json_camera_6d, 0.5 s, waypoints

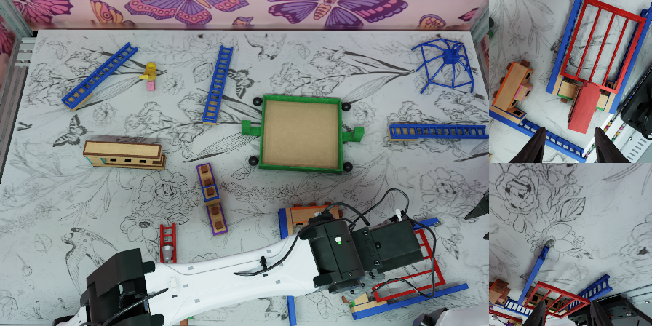R 433 113 783, -26 45 86, 66 73 -18, 43. L 178 166 723, 30 21 93, 54 77 -35, 50. Camera 866, 0 -40 -92
{"right": {"position": [0.433, 0.113, 0.783], "rotation": [0.706, -0.515, 0.486, 0.657, 0.733, -0.178], "gripper": 0.043}, "left": {"position": [0.178, 0.166, 0.723], "rotation": [0.786, -0.607, -0.119, 0.540, 0.767, -0.346], "gripper": 0.050}}

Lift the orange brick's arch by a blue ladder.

{"right": {"position": [0.432, 0.113, 0.783], "rotation": [0.704, -0.519, 0.485, 0.661, 0.730, -0.177], "gripper": 0.044}, "left": {"position": [0.115, 0.148, 0.765], "rotation": [0.186, -0.982, -0.032, 0.978, 0.188, -0.086], "gripper": 0.051}}
